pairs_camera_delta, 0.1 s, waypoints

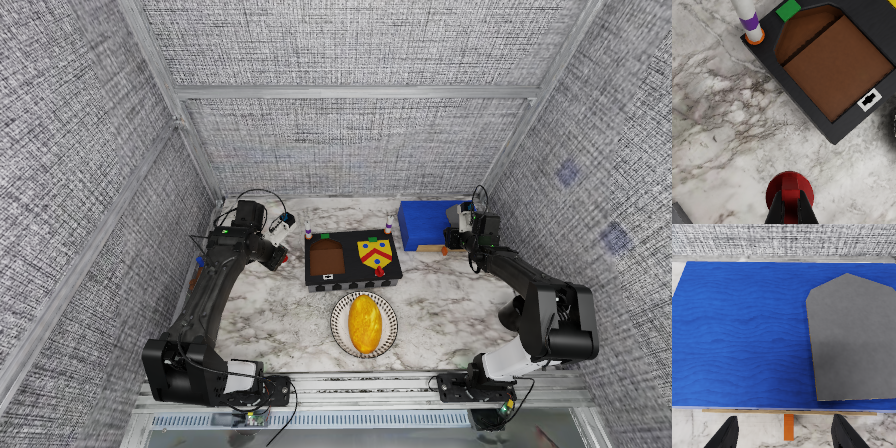R 399 28 936, -2 -23 97, 100 -2 2, 57. L -158 90 792, 28 24 93, 81 47 -36, 8. Camera 889, 0 -63 -77

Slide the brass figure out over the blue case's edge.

R: position x=+22 y=-6 z=-12 rotation rx=-7.7 ry=+0.6 rz=+0.6 grip=+9 | L: position x=+1 y=+0 z=-1 rotation rx=-0.3 ry=-0.5 rz=+0.0 grip=-8
